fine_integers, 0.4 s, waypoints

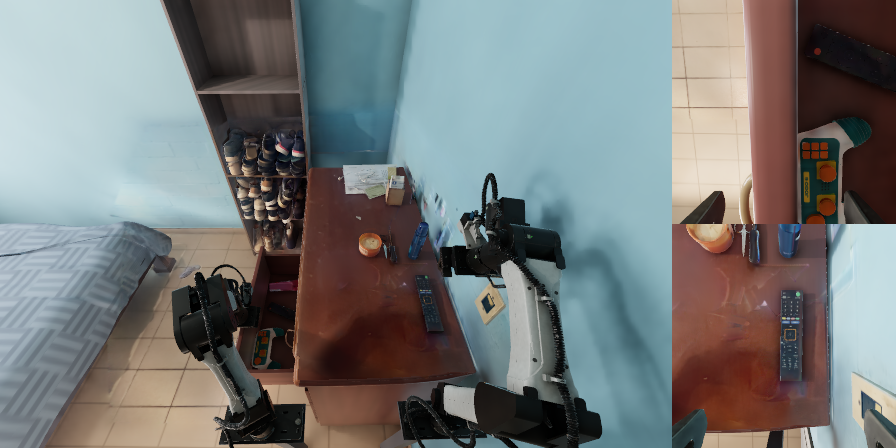R 270 -274 305, 45 1 -89, -3 -100 -2, 94. L 310 360 -67, 29 2 -96, -3 -100 -2, 71. Camera -96 43 839, 70 -1 -72, -2 -100 0
26995,-27437,30459,-30420,505,-7251,9400,31007,35986,-6675,-30877,448,-4494,7075

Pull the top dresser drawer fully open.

26993,-27436,30461,-30419,505,-7252,9400,29897,35651,-8888,-31171,296,-3889,818
